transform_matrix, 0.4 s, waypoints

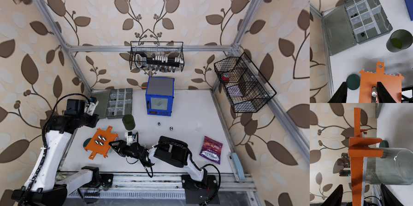R 171 211 110, 30 95 -4, -1 -4 -100, 58. L 269 296 270, 60 2 -80, -21 -96 -19, 45. Camera -127 -61 895, 63 2 -78, 1 -100 -2
right matrix: 0.954 -0.012 0.301 0.171 -0.301 -0.037 0.953 0.211 0.000 -0.999 -0.039 0.110; gripper: 0.058
left matrix: 0.775 -0.213 0.596 0.269 -0.281 -0.959 0.024 0.296 0.566 -0.186 -0.803 0.270; gripper: 0.045

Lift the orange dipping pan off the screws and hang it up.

right matrix: 0.954 -0.006 0.301 0.165 -0.301 -0.018 0.953 0.186 0.000 -1.000 -0.019 0.127; gripper: 0.057
left matrix: 0.893 -0.295 0.340 0.266 -0.283 -0.955 -0.086 0.262 0.350 -0.020 -0.936 0.185
